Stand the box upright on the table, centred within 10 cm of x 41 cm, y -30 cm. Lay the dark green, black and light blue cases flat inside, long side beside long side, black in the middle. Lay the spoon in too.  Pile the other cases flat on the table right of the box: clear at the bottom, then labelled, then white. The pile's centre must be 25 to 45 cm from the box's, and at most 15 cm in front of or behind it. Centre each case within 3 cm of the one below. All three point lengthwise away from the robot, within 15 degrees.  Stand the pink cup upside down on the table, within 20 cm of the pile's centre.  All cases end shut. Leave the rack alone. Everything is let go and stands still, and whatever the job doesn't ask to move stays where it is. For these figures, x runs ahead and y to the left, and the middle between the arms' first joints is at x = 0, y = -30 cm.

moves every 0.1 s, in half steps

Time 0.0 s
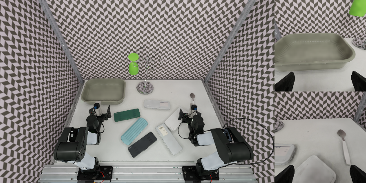C550 R590705375506527596600501494093 L440696378506513599600498494093

R489500506497490497500
R476500512493482495500
R459498522489468489500
R444490531488456487500
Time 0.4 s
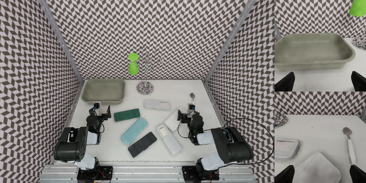C550 R586707376498532595600498503093 L440696378506513599600498494093

R438486535489450485500
R435490532487446484500
R433496527483444482500
R432500524481444484500
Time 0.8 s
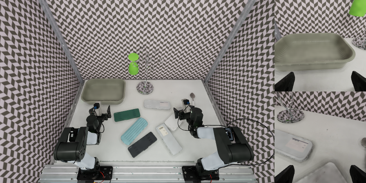C550 R577704382477538590596492528093 L440696378506513599600498494093

R431504522479444483500
R432514520477444482500
R431522515475442481500
R432524514474442483500
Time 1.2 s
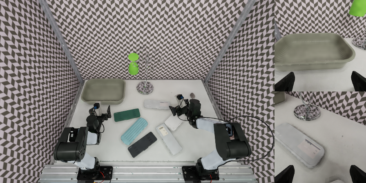C550 R568703387459548578585488552093 L440696378506513599600498494093

R431520511474442483500
R430518508476442484500
R427518505476440484500
R426520501474440483500
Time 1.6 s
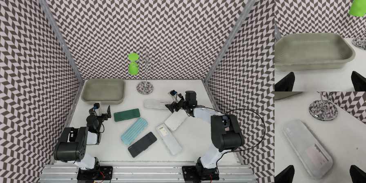C550 R559704393446558561567487573093 L440696378506513599600498494093

R427522499474440485500
R429524495472440484500
R430526491472440484500
R434528488472442484500
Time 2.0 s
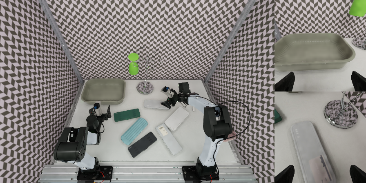C550 R549705399438568540544488589093 L440696378506513599600498494093

R453524477476456490500
R460526471475460492500
R464526471475464492500
R461520484479466494500
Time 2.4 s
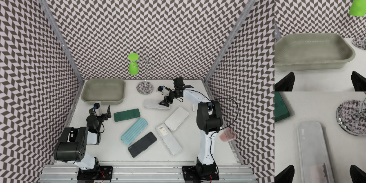C550 R544707400437574524528492596093 L440696378506513599600498494093

R463520479480468496500
R473522472481474499500
R479522472483480500500
R482522475485484500500
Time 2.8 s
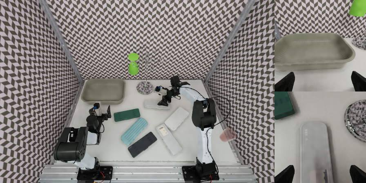C550 R541710400438577514517496598093 L440696378506513599600498494093

R480522481487486501500
R479520483488486502500
R479516483490490503500
R483510482490492503500
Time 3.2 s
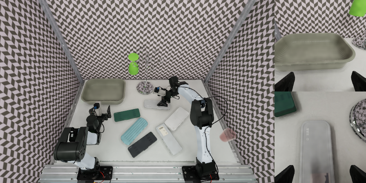C550 R540712400438578510514498599093 L440696378506513599600498494093

R485506483492494503500
R486504486492494503500
R487504488492494503500
R486504488491494505500
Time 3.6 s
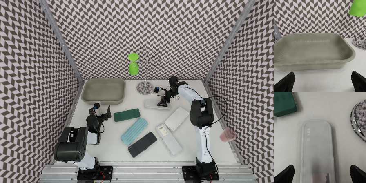C550 R540712400438578510513498599093 L440696378506513599600498494093

R488506487491496505500
R487506484491496505500
R487506484491496505500
R487508484491496505500
R487506484491496505500
R487506484491496505500
R487506484491496505500
R487506484491496505500
R482522480491494505500
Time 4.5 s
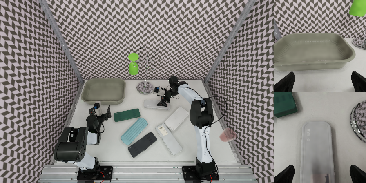C550 R540712400438578509513498599093 L440696378506513599600498494093

R480538475492494503500
R482556475493496501500
R487566480495496502500
R491556494
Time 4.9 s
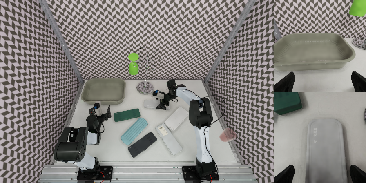C550 R537719396437578505510502599093 L440696378506513599600498494093

R495546502
R497536503
R496530500
R496520499499500502460
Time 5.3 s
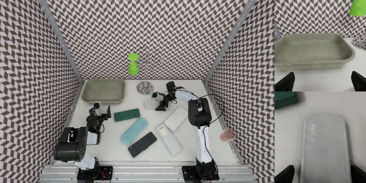C550 R537723397437577506510500599085 L440696378506513599600498494093

R497516497497500501460
R498514495496500500460
R498514495496500500460
R498514495496500500460
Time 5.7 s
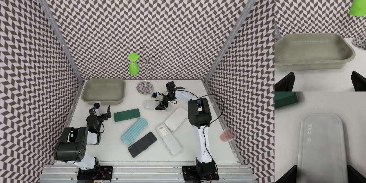C550 R537724397437577507510500599078 L440696378506513599600498494093

R498514495
R498512495
R505472493496504500490
R510434491496508500490
R527412487497522501490
R542390487500536500490
R555386492504548500490
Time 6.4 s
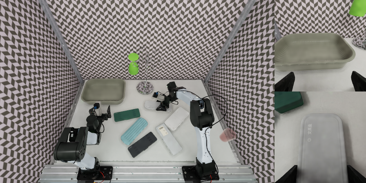C550 R539719392438578506518506598078 L440696378506513599600498494093

R563392510511558500490
R568416523511562500490
R567440527510564497490
R562452534510566497490
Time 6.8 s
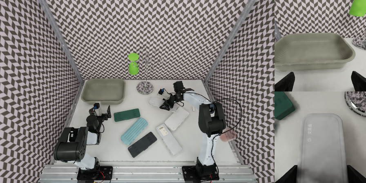C550 R547711391443579522544507590078 L440696378506513599600498494093

R559452537512566498490
R557448545516566498490
R556446553518568499490
R556446559518568499490
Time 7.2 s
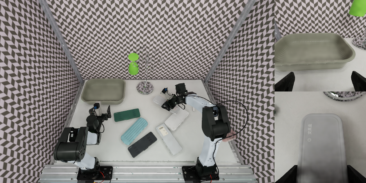C550 R553712393453581535567507574078 L440696378506513599600498494093

R555450561518570499490
R551452566518570499490
R547452566519570497490
R544452572520570497490
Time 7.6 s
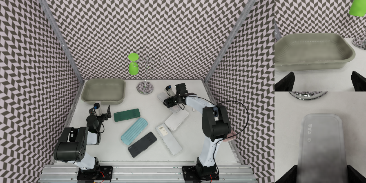C550 R560713399468582547587504550078 L440696378506513599600498494093

R537456575519568497490
R529464583519568497490
R528474591519568497490
R528494587518564499490
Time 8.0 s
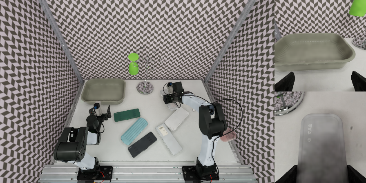C550 R562714407485582555597502524078 L440696378506513599600498494093

R526504575516556498490
R525496562516544498490
R518492551519532497490
R515484543520522497490
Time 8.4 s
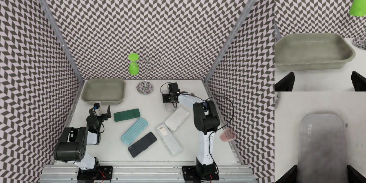C550 R564721411495583555600501507078 L440696378506513599600498494093

R512480539522516498490
R510482534520512499490
R510486528516510498490
R510492523514508497490
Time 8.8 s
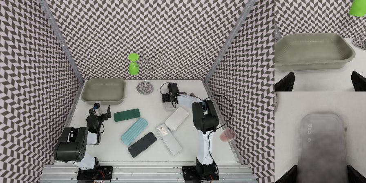C550 R564722413496581558600501505078 L440696378506513599600498494093

R511496520514508497490
R512496518512508496490
R511500515510508496490
R512506513509508495490
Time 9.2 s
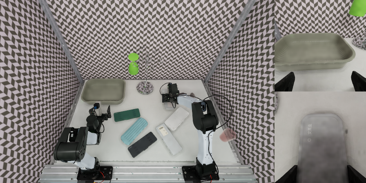C550 R563723415496580560600502505078 L440696378506513599600498494093

R513504512509508495490
R512504507506508496490
R513502505504508495490
R513502505504508495490
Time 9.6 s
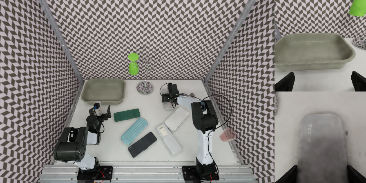C550 R563723415496579562600502505078 L440696378506513599600498494093

R514502503504508495490
R514502503502508494490
R514502503502508494490
R514500503502508494490
R512500503502508494490
R512502503502506494490
R514502503502508494490
R514500503501508496490
R514500503501506496490
R514500503502506494490
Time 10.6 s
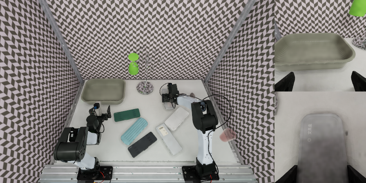C550 R563723415496578562600502505078 L440696378506513599600498494093

R514500503501506496516
R514500503501508496516
R512500503502506494514
R514498503504506495500
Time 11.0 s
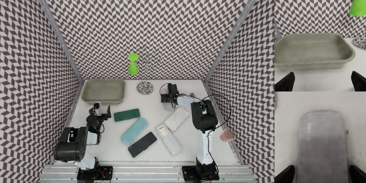C550 R563724415496579561600501505092 L440696378506513599600498494093

R513494505504506495500
R513494505504506495500
R512484507506506496500
R512476507506506496500
R511434504504506495500
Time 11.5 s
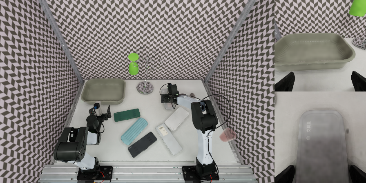C550 R564725414496580560600501505092 L440696378506513599600498494093

R511390500506506496500
R506376479506502496500
R500366461510498497500
R494384439512494498500
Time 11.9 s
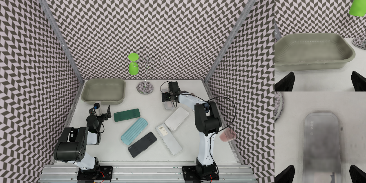C550 R563714410496581559600501506092 L440696378506513599600498494093

R491420421508490497500
R493450411501488496500
R494462413500488494500
R494458420504488495500
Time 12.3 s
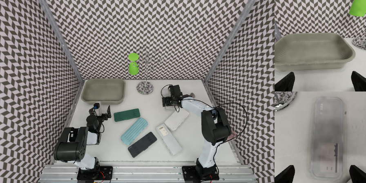C550 R561711395493583555599501512092 L440696378506513599600498494093

R493454422506486496500
R491456421508486497500
R491460421508486497500
R491466421508486497500
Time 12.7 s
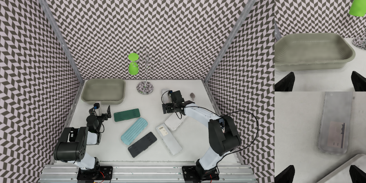C550 R559709380489585552598500520092 L440696378506513599600498494093

R493468422507488499500
R493470422505488498500
R493472422505488498500
R493476422505488498500
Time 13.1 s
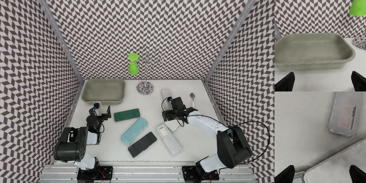C550 R556708368485585550596501527092 L440696378506513599600498494093

R494480418505488498500
R494484418503488497500
R494486420503488497500
R495488421503490497500
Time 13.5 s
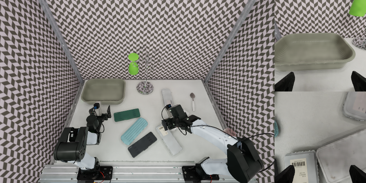C550 R553709351481587546592500538092 L440696378506513599600498494093

R498492419503492497500
R500494425503494499500
R504496437503498497500
R506498453505500498500
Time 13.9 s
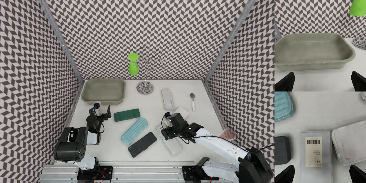C550 R551710339477588542589502546092 L440696378506513599600498494093

R508498464505502498500
R510496474507504499500
R509492482507506499500
R510494491509506499500
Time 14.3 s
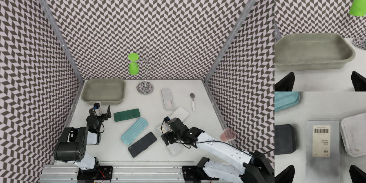C550 R550711331476589539587502549092 L440696378506513599600498494093

R510498496510508497500
R512500498510508497500
R507498503511506500500
R509496506513506501500
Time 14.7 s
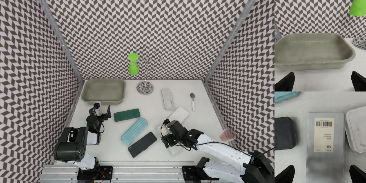C550 R551714328477590537587502549092 L440696378506513599600498494093

R507492509513506501500
R503486514514506503500
R503482519514508503500
R503482519514508503500
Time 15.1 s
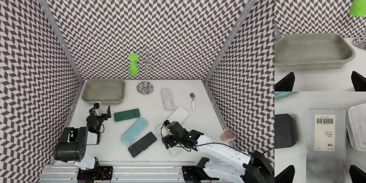C550 R551715328477590537587502549092 L440696378506513599600498494093

R504482517514508503500
R506482517514506502500
R506482517514506502500
R506482517514506502500
R504482517514506502500
R504482517514506502500
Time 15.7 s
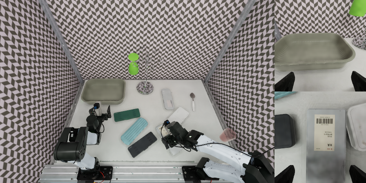C550 R551715328477590537587502549092 L440696378506513599600498494093

R504482517514506502500
R506482517512506503500
R506482517512506503500
R506482517512506503500
R510490523512506503500
R515500528512506503500
R513518527512506503500
